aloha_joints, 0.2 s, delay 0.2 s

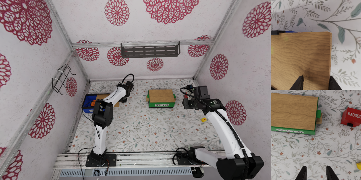R joints 4 68 69 -58 -1 1, 298 -280 231, 58 5 -81, 8 -100 -1, 30. L joints -22 125 103 -63 -34 -17, 438 220 90, 29 48 -83, 0 -86 -50, 39. Camera -115 52 888, 64 1 -77, -2 -100 -3
[-0.389, 2.178, 1.797, -1.104, -0.586, -0.299, 0.42, 0.065, 1.179, 1.210, -1.006, -0.023, 0.009, 0.33]

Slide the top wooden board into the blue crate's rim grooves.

[-0.291, 2.100, 1.669, -0.973, -0.575, -0.166, 0.41, 0.065, 1.179, 1.210, -1.013, -0.023, 0.009, 0.32]
